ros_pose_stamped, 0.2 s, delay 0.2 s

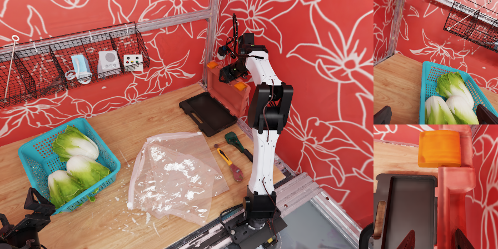R 513 -520 198, 62 1 -79, 9 -99 6, 45. L 284 293 214, 99 15 -3, 15 -92 36, 94. Camera -88 2 742, 59 -32 -75, -47 -88 1
right_pose: {position: {x: 0.5128, y: -0.5199, z: 0.1981}, orientation: {x: 0.943, y: 0.055, z: 0.327, w: 0.014}}
right_gripper: {position: 0.0453}
left_pose: {position: {x: 0.2837, y: 0.2933, z: 0.2141}, orientation: {x: 0.692, y: 0.183, z: 0.694, w: 0.078}}
left_gripper: {position: 0.0942}

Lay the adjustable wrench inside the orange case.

right_pose: {position: {x: 0.4603, y: -0.4981, z: 0.2401}, orientation: {x: 0.922, y: 0.060, z: 0.383, w: 0.028}}
right_gripper: {position: 0.0460}
left_pose: {position: {x: 0.2837, y: 0.2933, z: 0.2143}, orientation: {x: 0.692, y: 0.183, z: 0.694, w: 0.078}}
